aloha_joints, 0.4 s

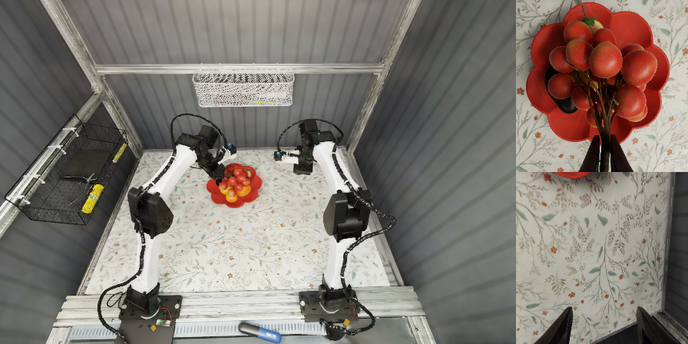R joints 7 115 115 -68 -4 -76, 462 -238 192, 36 11 -93, 93 -14 34, 58. L joints -22 129 132 -76 13 27, 449 80 161, 17 -30 -94, -79 -61 6, 8. Camera -129 -63 893, 63 -1 -78, -2 -100 -1
[-0.388, 2.259, 2.303, -1.319, 0.222, 0.475, 0.08, 0.114, 2.004, 1.999, -1.180, -0.063, -1.322, 0.60]

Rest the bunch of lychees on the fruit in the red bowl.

[-0.387, 2.257, 2.301, -1.317, 0.230, 0.474, 0.41, 0.114, 2.004, 1.999, -1.180, -0.063, -1.322, 0.62]
